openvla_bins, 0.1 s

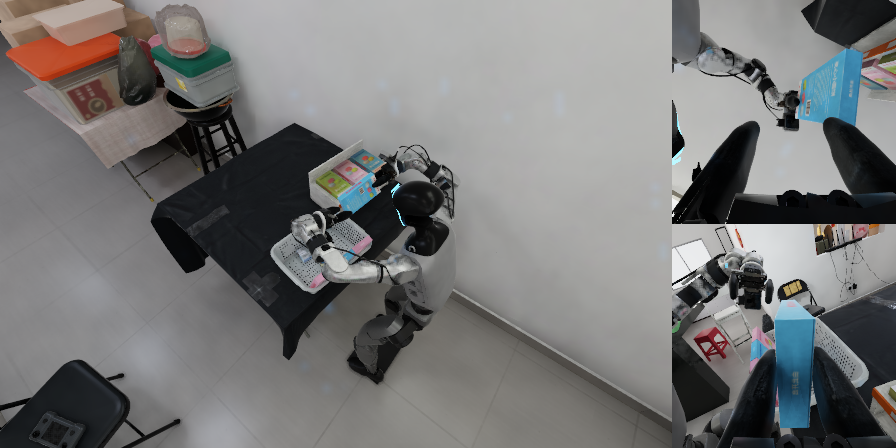R 135 -154 1234, -82 53 -24, -52 -47 71, 24. L 23 -39 1127, 78 -28 56, -62 -24 74, 57. Camera 1172, 0 -62 -78

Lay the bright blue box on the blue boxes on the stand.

125 119 141 154 137 140 65 128 128 128 128 128 128 186
